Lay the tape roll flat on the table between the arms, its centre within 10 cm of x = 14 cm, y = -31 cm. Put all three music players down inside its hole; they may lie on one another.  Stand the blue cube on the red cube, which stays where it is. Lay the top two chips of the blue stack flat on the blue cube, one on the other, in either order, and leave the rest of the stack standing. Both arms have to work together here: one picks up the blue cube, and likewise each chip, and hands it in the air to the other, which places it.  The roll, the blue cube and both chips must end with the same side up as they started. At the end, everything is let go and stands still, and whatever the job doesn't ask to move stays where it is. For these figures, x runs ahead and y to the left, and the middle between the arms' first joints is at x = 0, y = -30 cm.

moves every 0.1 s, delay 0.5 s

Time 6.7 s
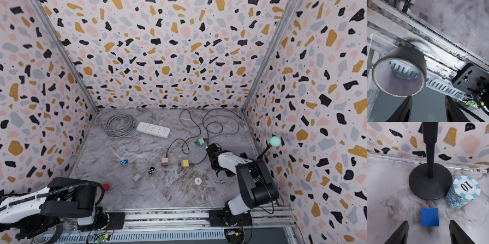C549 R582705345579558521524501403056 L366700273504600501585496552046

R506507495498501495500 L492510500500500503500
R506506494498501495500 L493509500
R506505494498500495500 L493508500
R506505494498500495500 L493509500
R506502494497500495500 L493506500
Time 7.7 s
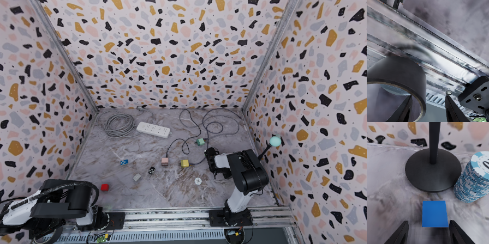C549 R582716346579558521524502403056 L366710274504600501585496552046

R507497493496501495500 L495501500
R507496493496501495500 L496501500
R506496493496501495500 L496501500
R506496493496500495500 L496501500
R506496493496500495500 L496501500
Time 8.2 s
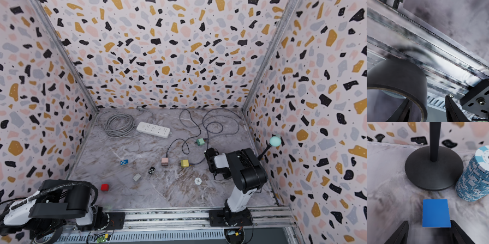C549 R582718347579558521524502403056 L365711274503600501585496552046

R506496493496500495500 L496501500
R506496493496500495500 L497501500
R506496493496501495500 L498501500
R506496493496501495500
R506496493496500495500
R506496493496500495500
R509495490494500493500
R511494488493501491500
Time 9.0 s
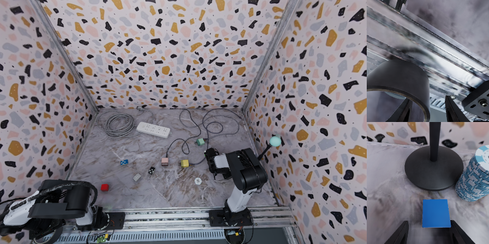C549 R582718347579558521524503403056 L364712274502600501585497552046

R512493487492501490500
R512493487492501490500
R510493488493500491500
R507494492495500494500
R505496495497500496500
R503497496498500498500
R503497496498500498500
R503497495498500497500
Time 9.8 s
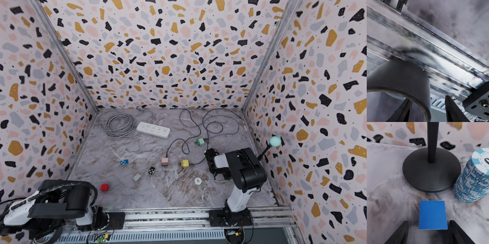C549 R583718346580556520524500403056 L364712274502600501585498552046

R503497495497500497500
R504497494497500497500
R504497494497500497500
R504497494497500497500
R504497493496500497500
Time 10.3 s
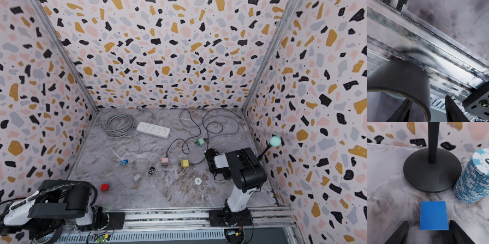C549 R583718346580556521524501403056 L364712274502600501585498552046

R504497493496500497500
R504497493496500497500
R504497493496500497500
R504497493496500497500
R504497493496500497500
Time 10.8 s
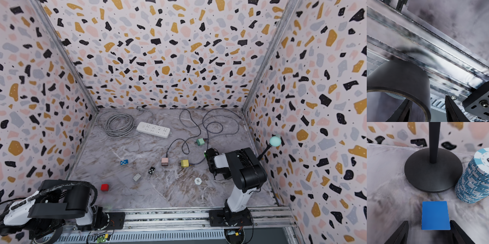C549 R583718347580556521524502403056 L364712274502600501585498552046

R504497493496500497500
R504497494497500497500
R503497496498500497500
R502497498
R502497499
R502497500
R502497500
R502497500
R502497501
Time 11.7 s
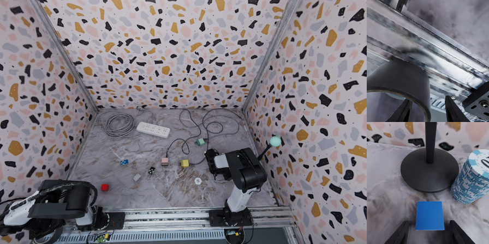C549 R583718345581556519524499403056 L364712274502600501585498552046

R502496501
R502496501
R502496501
R502496501
R502496501
R501497501
R501498501
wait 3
R500500500
hold
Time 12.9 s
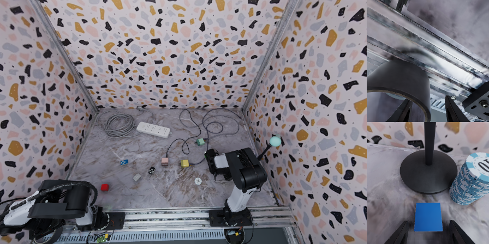C549 R584717345582555519524498403056 L364712274502600501585498552046

R500500500500500500495 L500500500500500500495
R500500500500500500495 L500500500500500500495
R500500500500500500491 L500500500500500500491
R500500500500500500491 L500500500500500500491
R500500500500500500491 L500500500500500500491
R500500500500500500491 L500500500500500500491
R500501500500500500491 L500500500500500500491
R500500499500500500491 L500500500500500500491
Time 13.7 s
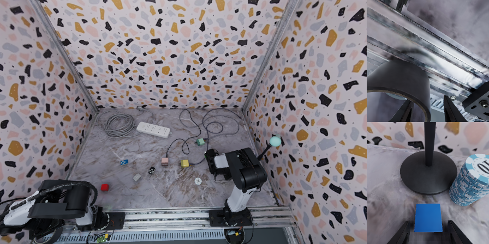C549 R584717345582554519524498403051 L364712274502600501585498552040

R500500500500500500491 L500500500500500500491
R500500500500500500491 L500500500500500500491
R500501500500500500491 L500500500500500500491
R500501500500500500495 L500500500500500500493
R500500500500500500495 L500500500500500500494
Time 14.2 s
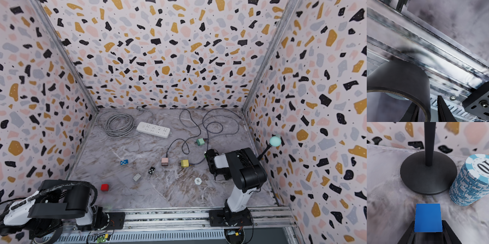C549 R584717345582554519524498403034 L364712274502600501585498552024

R500500500500500500495 L500500500500500500495
R500500500500500500506 L500500500500500500495
L500500500500500500495
L500500500500500500495
R500490500 L500489500500500500506
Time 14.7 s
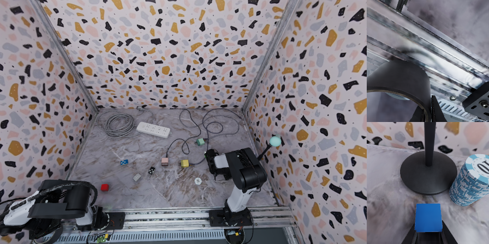C549 R584717345582554519524498403029 L364712274502600501585498552009

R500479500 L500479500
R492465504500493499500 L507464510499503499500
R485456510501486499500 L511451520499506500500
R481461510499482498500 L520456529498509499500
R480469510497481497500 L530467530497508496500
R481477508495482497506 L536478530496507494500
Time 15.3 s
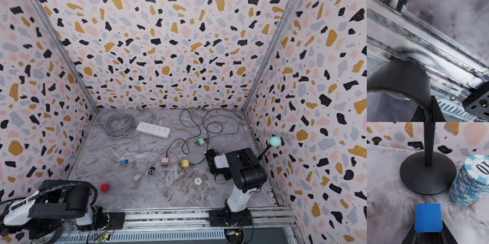C549 R584716344582554519524497403029 L365711274503600501585497552009

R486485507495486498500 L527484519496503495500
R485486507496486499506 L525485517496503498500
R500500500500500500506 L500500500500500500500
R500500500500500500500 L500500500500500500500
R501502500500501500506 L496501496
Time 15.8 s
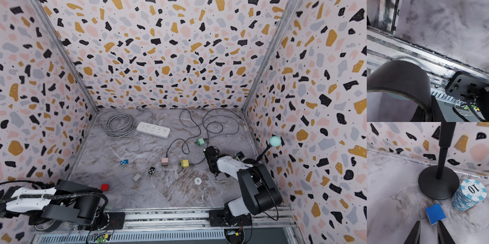C549 R579702347578553533539500408024 L369699284503600501592497539009

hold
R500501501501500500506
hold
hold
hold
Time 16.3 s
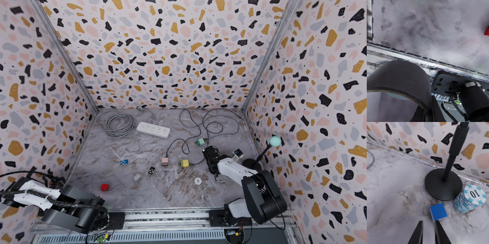C549 R577699347576552538547496412017 L375698289508600499594493535009

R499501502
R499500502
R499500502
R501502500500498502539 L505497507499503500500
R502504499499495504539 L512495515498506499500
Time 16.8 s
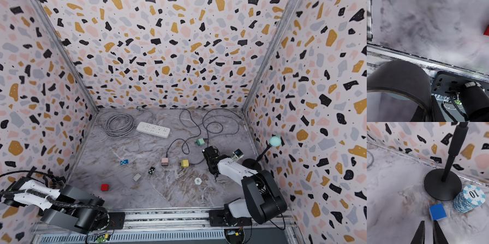C549 R577699347576552538547496412014 L375698289508600499594493534009

R504507498498492506521 L522492522498508498500
R502509499497489508500 L530490524498507498500
R499511502496488509500 L531488522498505498500
R497512503496486510500 L533489522498504498500
R496512504496485511500 L535489522498503497500
